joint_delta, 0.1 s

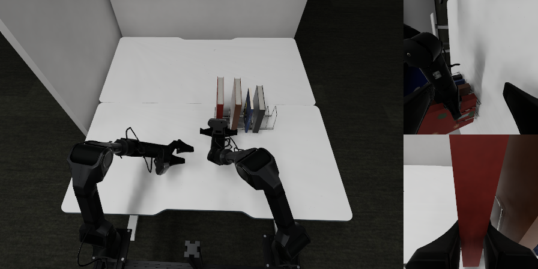R joints 38 133 -73 54 -50 -31, 516 -82 103, 96 -4 -28, -3 -100 2, 27. L joints -9 116 -53 90 -62 56, 328 54 117, 10 -91 -41, -4 41 -91, 98. Camera -119 -43 964, 55 4 -84, 4 -100 -2

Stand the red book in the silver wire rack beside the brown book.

R499506498500512498473 L500500500500500500501
